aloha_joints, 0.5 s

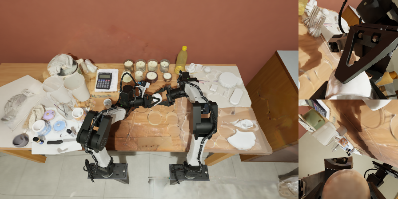R joints 3 114 88 -61 -65 47, 373 -49 160, -2 90 -43, -68 -32 -66, 63. L joints -18 100 49 31 52 -26, 369 -41 159, 30 -93 -22, -65 -36 67, 56. Camera -110 -14 948, 51 2 -86, 2 -100 -1
[-0.318, 1.751, 0.852, 0.533, 0.910, -0.461, 0.60, 0.052, 1.983, 1.532, -1.061, -1.130, 0.825, 0.67]

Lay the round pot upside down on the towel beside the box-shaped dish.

[-0.318, 1.751, 0.852, 0.533, 0.908, -0.458, 0.88, 0.052, 1.981, 1.527, -1.056, -1.128, 0.827, 0.44]
